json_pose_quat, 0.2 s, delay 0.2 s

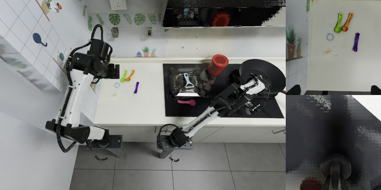R 243 -604 31, 5 -2 -100, -56 82 -4, 10. L 275 152 303, 48 -1 -88, 1 -100 2, 94. Camera -168 -45 887, 48 3 -88, 2 -100 -2
{"right": {"position": [0.243, -0.604, 0.031], "rotation": [0.020, -0.296, 0.955, -0.014], "gripper": 0.010}, "left": {"position": [0.275, 0.152, 0.303], "rotation": [0.006, 0.969, 0.008, 0.247], "gripper": 0.094}}

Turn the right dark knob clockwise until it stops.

{"right": {"position": [0.241, -0.606, 0.031], "rotation": [0.131, -0.084, 0.988, 0.021], "gripper": 0.006}}
